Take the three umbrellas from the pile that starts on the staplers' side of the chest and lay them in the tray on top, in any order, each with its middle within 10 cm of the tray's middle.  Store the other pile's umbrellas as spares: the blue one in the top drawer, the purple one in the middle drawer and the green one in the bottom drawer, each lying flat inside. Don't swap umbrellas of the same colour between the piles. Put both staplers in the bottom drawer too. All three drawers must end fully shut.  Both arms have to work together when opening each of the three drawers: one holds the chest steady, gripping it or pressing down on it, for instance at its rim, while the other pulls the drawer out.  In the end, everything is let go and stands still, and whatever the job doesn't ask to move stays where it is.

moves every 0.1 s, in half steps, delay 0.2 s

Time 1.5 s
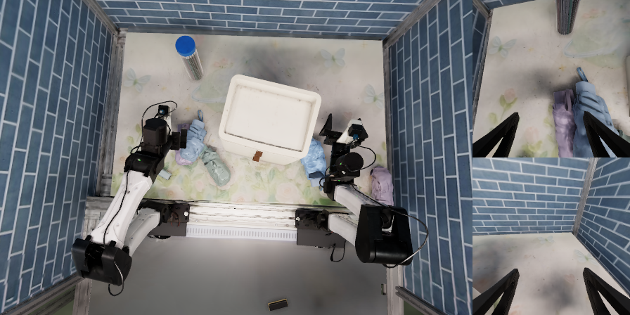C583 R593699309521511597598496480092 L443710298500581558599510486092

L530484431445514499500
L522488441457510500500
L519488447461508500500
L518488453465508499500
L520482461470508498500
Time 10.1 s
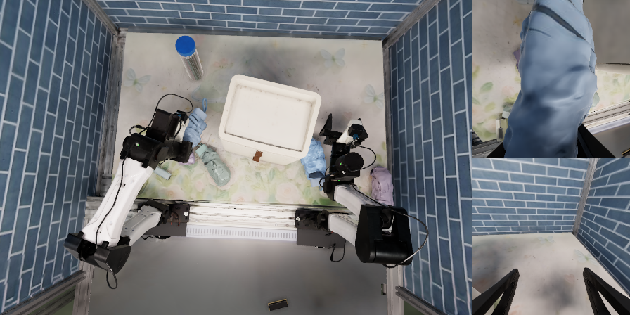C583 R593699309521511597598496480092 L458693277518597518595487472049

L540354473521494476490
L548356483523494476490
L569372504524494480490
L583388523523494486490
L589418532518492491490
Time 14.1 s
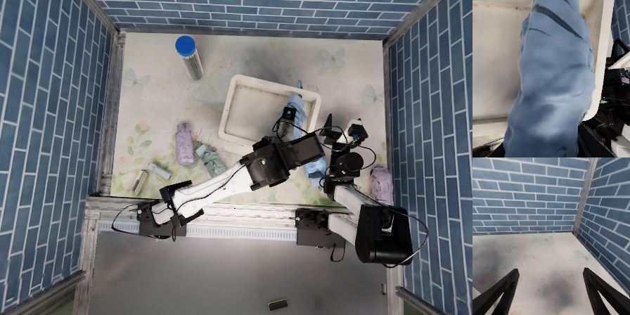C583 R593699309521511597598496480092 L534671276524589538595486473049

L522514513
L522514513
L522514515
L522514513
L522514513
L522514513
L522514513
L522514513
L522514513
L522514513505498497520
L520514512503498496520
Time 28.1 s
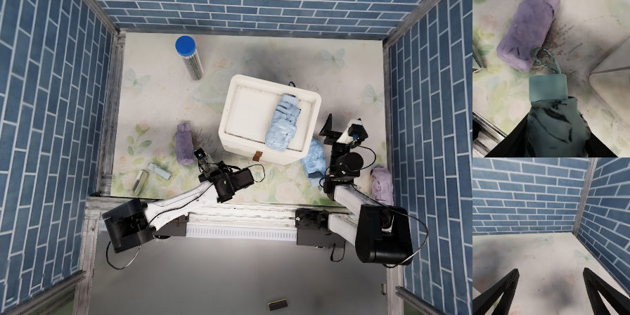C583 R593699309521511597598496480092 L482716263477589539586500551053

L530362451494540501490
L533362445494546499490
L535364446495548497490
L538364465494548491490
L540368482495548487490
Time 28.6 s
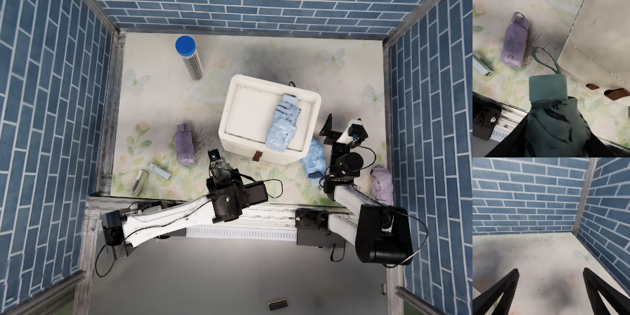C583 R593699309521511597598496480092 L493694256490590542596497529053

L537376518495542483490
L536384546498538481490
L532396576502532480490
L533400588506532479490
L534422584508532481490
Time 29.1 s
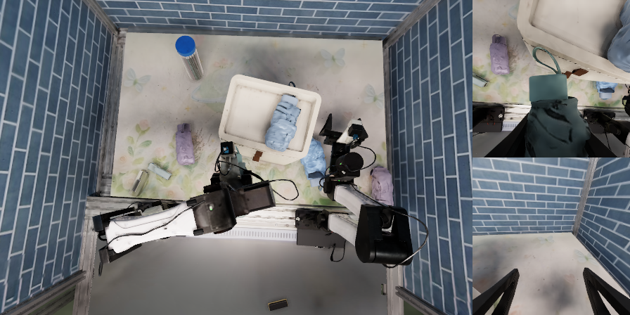C583 R593699309521511597598496480092 L502667260512591541599485504052

L535438578509530485490
L539450571509528485490
L547462573509526485490
L550470575511524486490
L553474580511522486490
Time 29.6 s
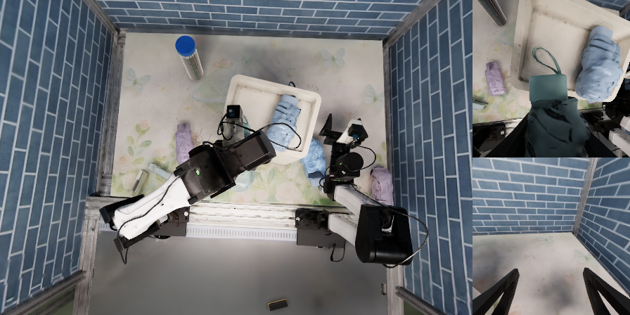C583 R593699309521511597598496480092 L507659277521589541598481492052

L546470556511518484490
L550474557512516482490
L552478557512516482490
L560480575514514480490
L551480561512512480490
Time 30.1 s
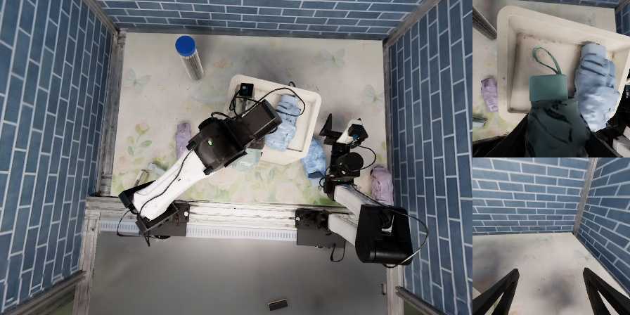C583 R593699309521511597598496480092 L512661289524589539597482483052

L548490557512510482490
L545492550510508482490
L542482543510506482490
L544494537507506483490
L540498526507506485490
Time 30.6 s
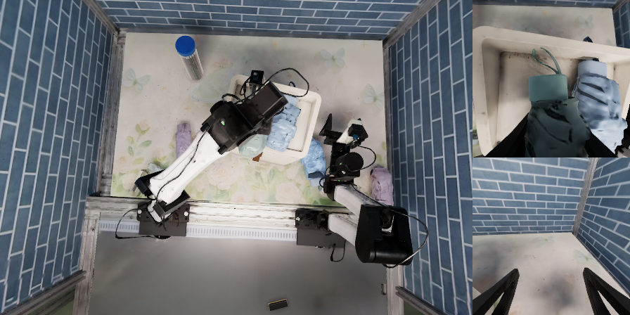C583 R593699309521511597598496480092 L518667299525589539596482480052

L531494516507506485490
L528498512505506487490
L527494509505506487490
L524498505502506488490
L522498502502506490490
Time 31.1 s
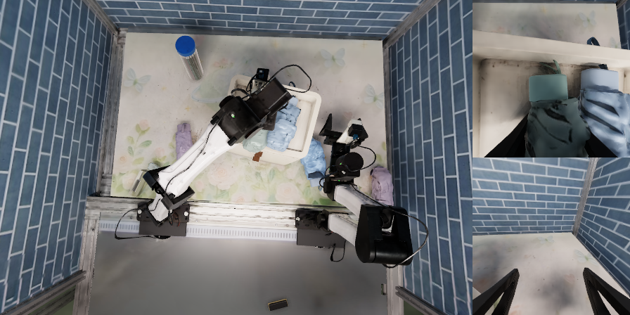C583 R593699309521511597598496480092 L520672302524589538596483479052

L525498499502506490490
L529500498500504492490
L532502494500504492490
L535502497500504492490
L540500496500504490490
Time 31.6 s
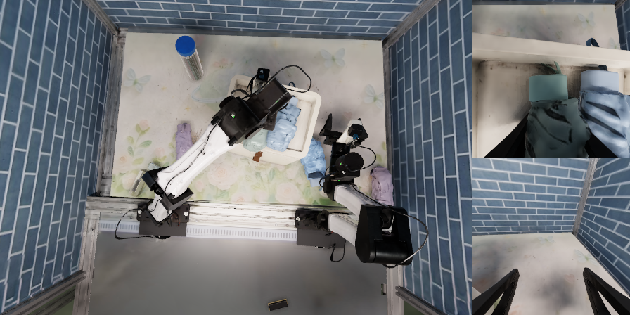C583 R593699309521511597598496480092 L521672302525589539596483478052

L539500498498504489490
L535500497498504489490
L535500497498504489490
L534500495498504489490
L534500495498504489490
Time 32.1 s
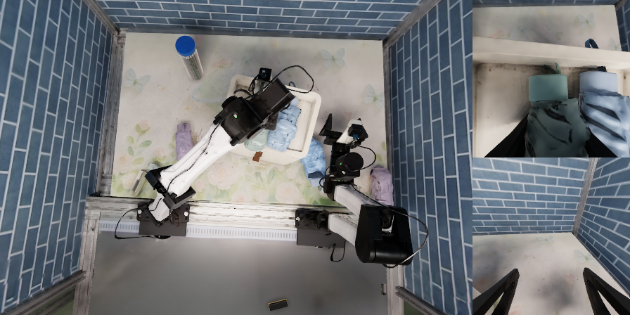C583 R593699309521511597598496480092 L521672302524589540596484478052

L534500495498504489490
L534500495498504487490
L531500496498504487490
L534500495498504487490
L534500495498504487490
L534500495496504487490
L532500494496504487490
L534500495496504487490
L532500494496504487515
L534500495496504487515
L532500494496504487514
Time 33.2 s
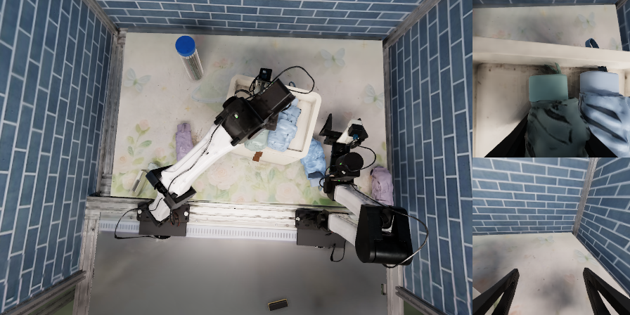C583 R593699309521511597598496480092 L521672302523589540596485478053

L531498496498504487500
L531498496498504487500
L529498498498504489500
L524492493498504489500
L519488487498504491500
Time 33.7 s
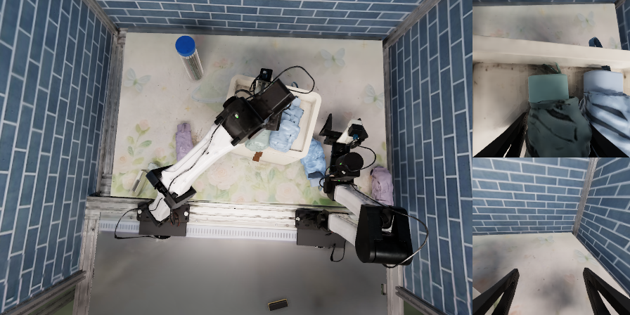C583 R593699309521511597598496480092 L522673302524589539596484477066

L516462483501504486500
L512438480505504483500
L503418474508506479500
L489412471510506480500
L461418470507504483500
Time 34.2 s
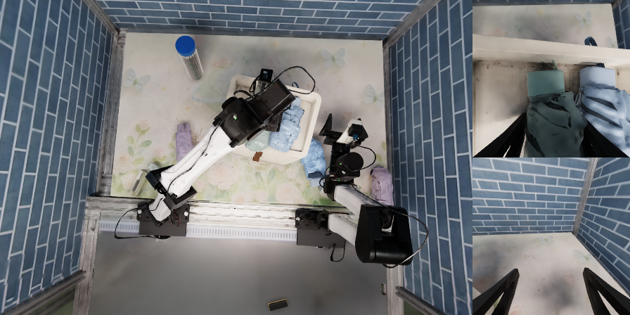C583 R593699309521511597598496480092 L522668300527588539595482476066

L438414471507504483500
L440422474507504485500
L434430483507502485500
L434442485507500487500
L426448481507500487500
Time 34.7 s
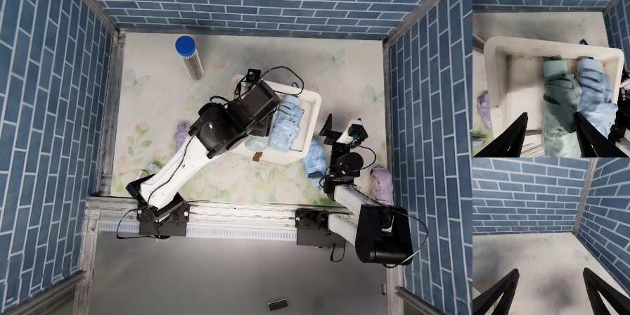C583 R593699309521511597598496480092 L512659296530586541595479475066

L452450486509500485500
L451450482511500484500
L449458480511498486500
L433466476511496488500
L431476476511494488506
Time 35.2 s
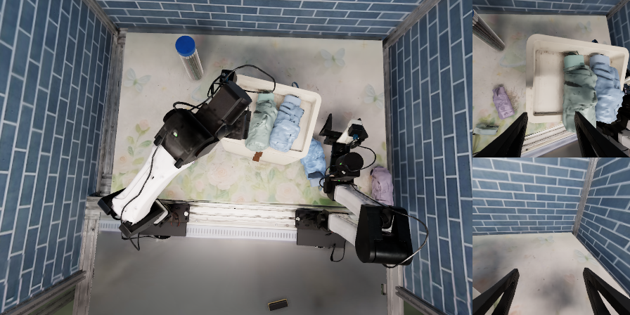C583 R593699309521511597598496480092 L498656292527587541596480478066

L434490473510492490506
L444502474509492494500
L455520481509492496505
L462532488508492500505
L465542491508492502500
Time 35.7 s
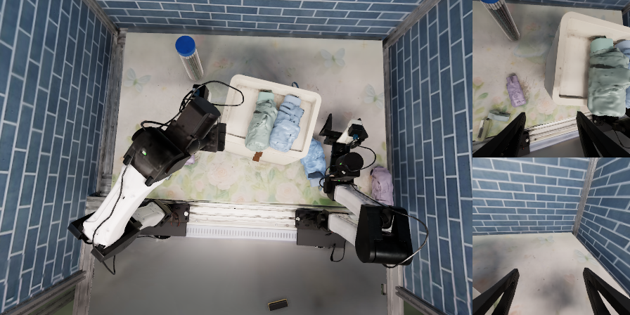C583 R593699309521511597598496480092 L482660285522589541597483484074

L464540495509492498500
L462540496511492496500
L460538498513492495500
L461536502515494495508
L460536506515494495508
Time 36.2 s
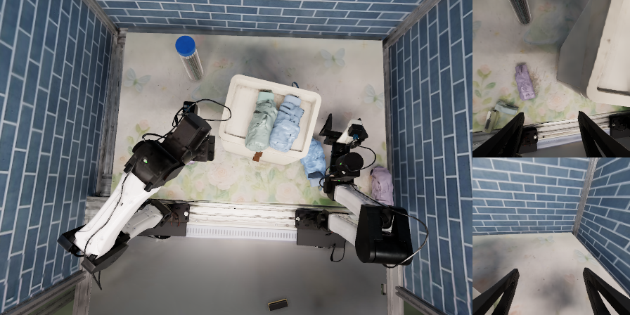C583 R593699309521511597598496480092 L473674280513592538599490489077

L460540508516494493500
L477518512516496491500
L479520514518496493500
L480526518518496493500
L466548516515492497500
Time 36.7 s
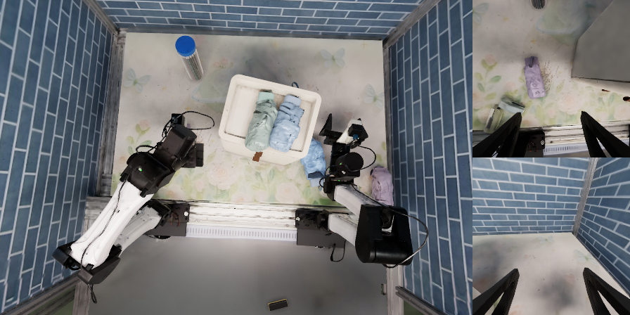C583 R593699309521511597598496480092 L463687277509592539600493494084

L476528518515494495500
L484526521515496495505
L485532524517496495505
L478546520515494499500
L484532519513494498500
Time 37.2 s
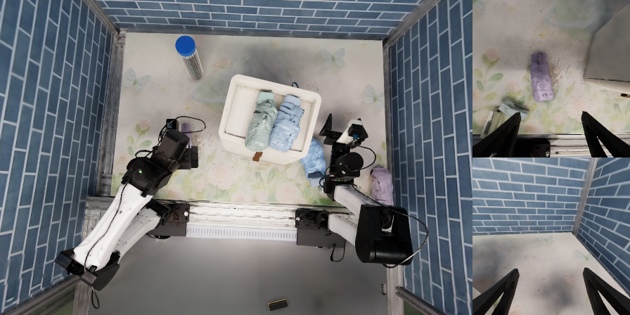C583 R593699309521511597598496480092 L455699276504592539600496499089

L492518521513496496500
L496512522513498495500
L495516515511498496500
L495514513511498496500
L499506514511498494500
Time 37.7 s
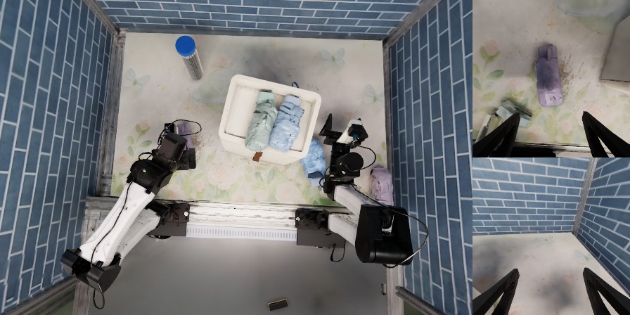C583 R593699309521511597598496480092 L450709275499593537600500502089

L501502516511498494500
L503496517511498494500
L503496515511498494500
L502500513509498496500
L500502510509498496500
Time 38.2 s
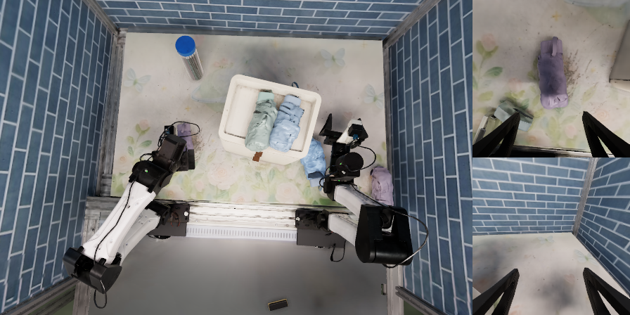C583 R593699309521511597598496480092 L449712275498593537600501503089

L502498511509498496500
L504494513509500496500
L505488515509500494500
L505488515511500494500
L505488515509500494500
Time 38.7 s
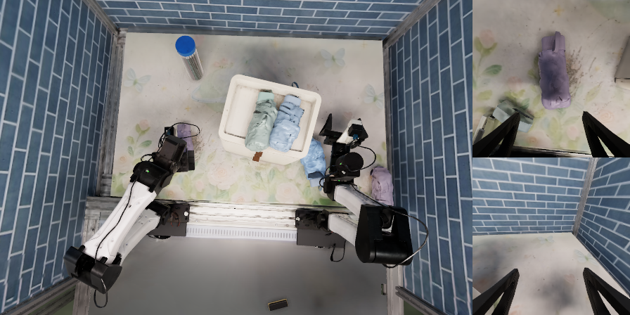C583 R593699309521511597598496480092 L449714274497593536600502503089

L507488514509500494500
L507488514509500494500
L507488514509500494500
L507488514509500494500
L507488514509500494500
L507488514509500494500
L507488514509500494500
L508488512509500494500
L506492509507500495500
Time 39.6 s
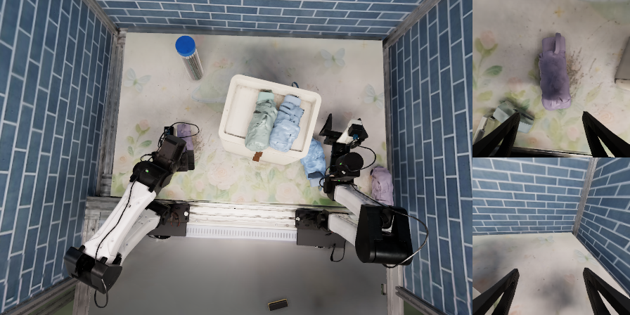C583 R593699309521511597598496480092 L449714275498593537600501503089

L505496505
hold
hold
hold
L508506512505498495500
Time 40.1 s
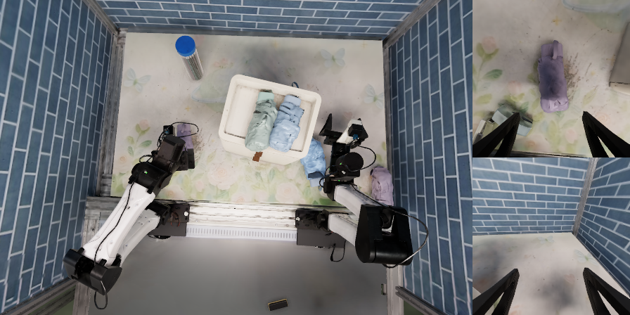C583 R593699309521511597598496480092 L449713276499592540600500503089

L512510523509496494500
L513534527509496494500
L514552531507494493500
L511566527505494495500
L509560524505494495500
L507544524507496495500
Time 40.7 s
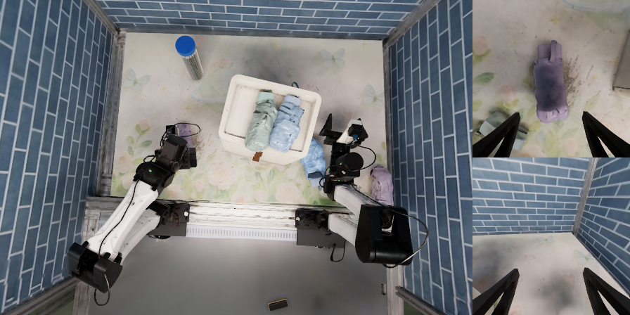C583 R593699309521511597598496480092 L450721278499591541600499504089

L506532520505496495500
L505526515505496497500
L502524509
L501524504500498498500
L500520502498498500500
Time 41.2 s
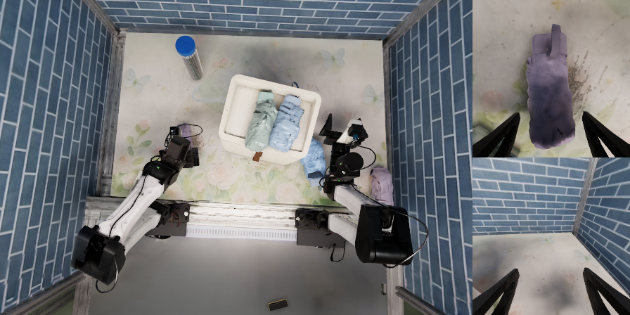C583 R593699309521511597598496480092 L450729280500591542600498505089

L501514504
L500514500
L497516495496498501500
L496520491494498501500
L497514495
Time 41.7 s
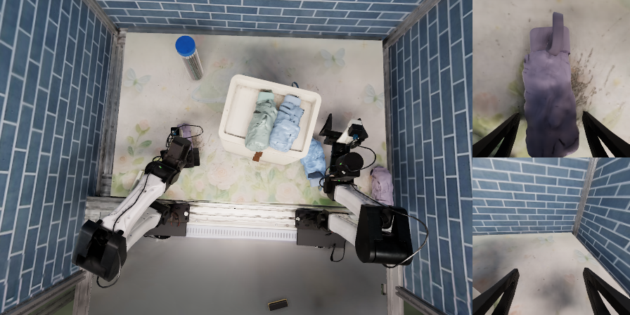C583 R593699309521511597598496480092 L450732280499591542600498505089

L498510498
L500506498
L500506498
L500506498
L500506498
L500506498
L500506498
L501506496
L501504496
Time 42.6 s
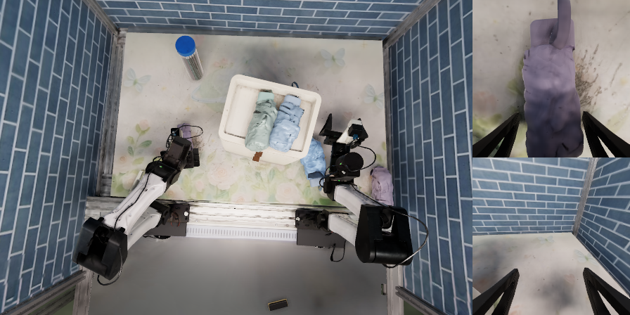C583 R593699309521511597598496480092 L450733279499591540600499506089

hold
hold
L500502498500498500460
L500502498500498500460
L500502498500498500460
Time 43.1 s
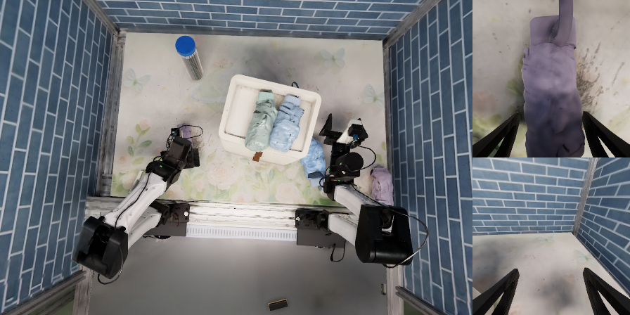C583 R593699309521511597598496480092 L450734279499592540600499506071

L500502498498498500460
L500502498498498500460
L500500498500500500460
hold
L495496487493498503490
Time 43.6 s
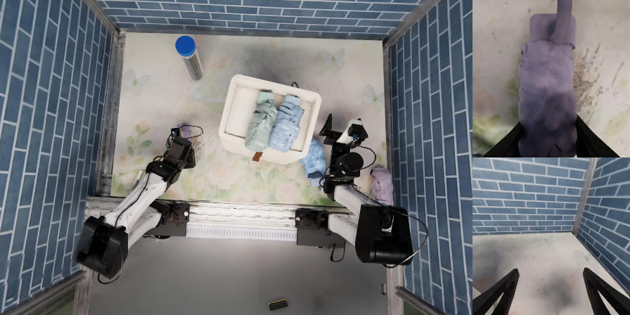C583 R593699309521511597598496480092 L450734279499592540600499506055

L489490473489498506490
L491460472489500506490
L497430473489502504490
L514394491496508499490
L536364515507512493490
L552350525512518490490
L555350523514520493490
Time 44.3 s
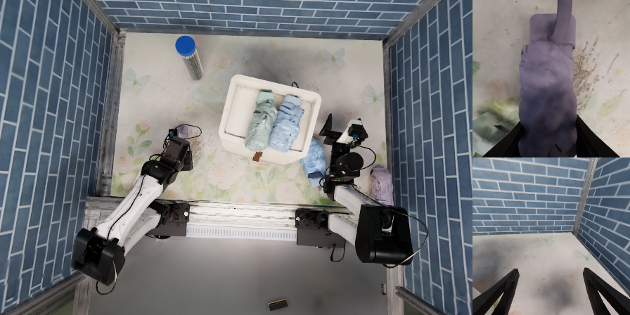C583 R593699309521511597598496480092 L449725276497594535600501505055

L552352516511520494490
L547352511509520494490
L545354509509520494490
L544356507509520496490
L550358506507520495490
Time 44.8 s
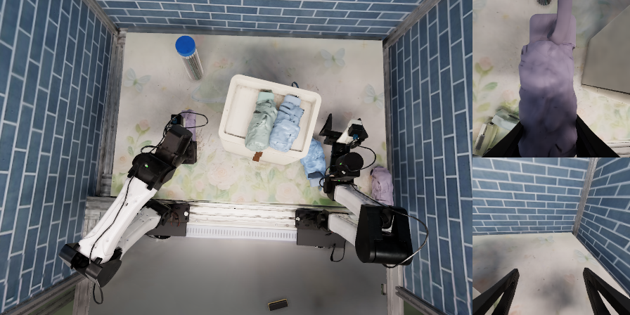C583 R593699309521511597598496480092 L461694282509590543600494493055

L554358505507522495490
L569368510505524495490
L582380510503526495490
L586410511499524496490
L584434511498522498490
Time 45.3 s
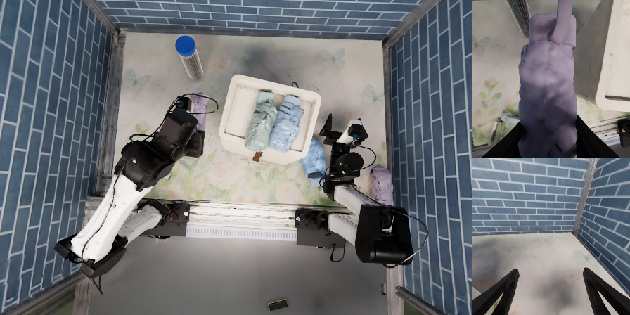C583 R593699309521511597598496480092 L474668286518588545597490480055

L578450509496520499490
L554462505498516498490
L558472507500514498490
L564482509500516500490
L575484515500516500490
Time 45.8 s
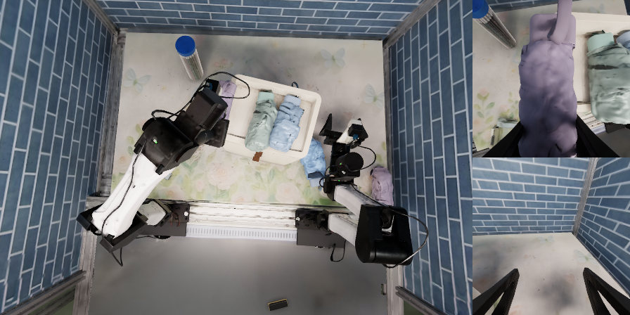C583 R593699309521511597598496480092 L488661290522590539595489470055

L569510514499512504490
L548526506496506509490
L527524499498502510490
L520518502501494506490
L513510505505486503490
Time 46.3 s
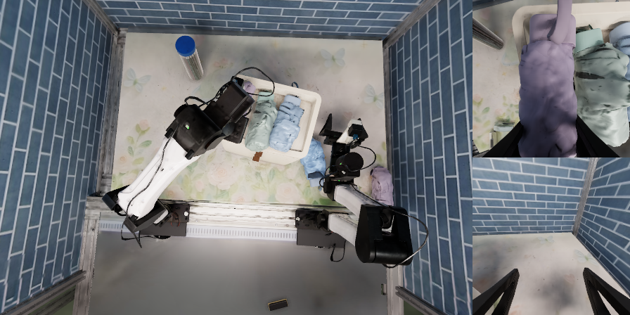C583 R593699309521511597598496480092 L499667291519593531593493463055

L511510504505482503490
L511512506505484503490
L515510507505488503490
L515506505506490501490
L518502504506492501490
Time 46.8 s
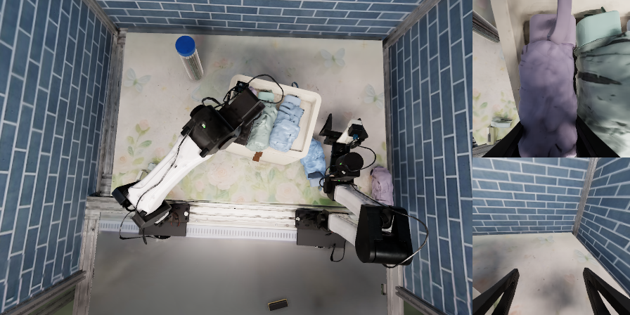C583 R593699309521511597598496480092 L501670290514594530595496469055

L520502502506492499490
L522502500504496499490
L526500501
L524500501
L522500500
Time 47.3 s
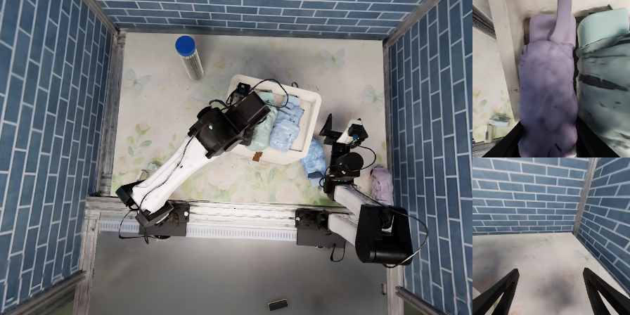C583 R593699309521511597598496480092 L502672290511594532596498473055

L518500500
L518500500
L518500500
L518500500
L518500500
L516500499
L512500500
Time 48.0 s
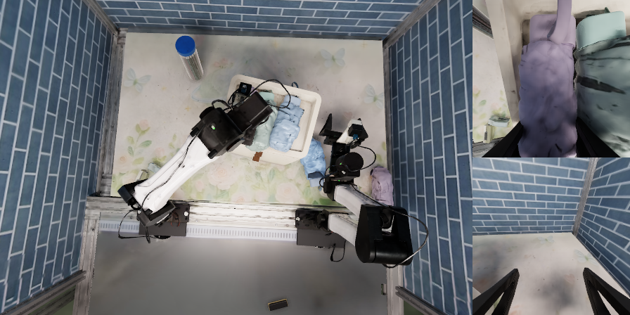C583 R593699309521511597598496480092 L503672291511594533596498473055

L510500500
L508500500
L508500500
L508500500
L508500500
L508500500
L506498499
L506498501
L506498501
L506498501
L506498501
L506498501
R500518498487502502500 L506498501500502498515
R501536496477504504500 L506498501500502498515
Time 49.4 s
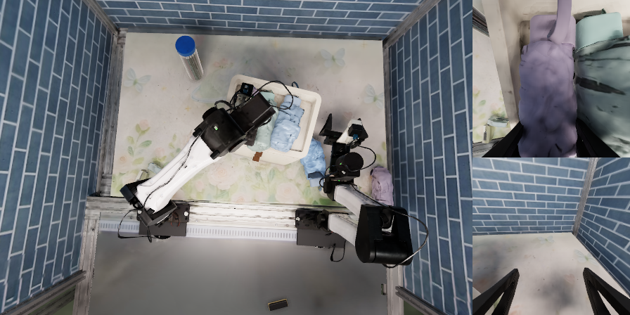C583 R593699309521511597598496480092 L504672291510594533596499474055

R497530495468504506500 L502492498500502498513
R492516498466506507500 L493488493
R486492499465506509500 L490462488505502495500
R483488495464508509500 L489440484511504488500
R482490488457508510500 L490416480518510483500
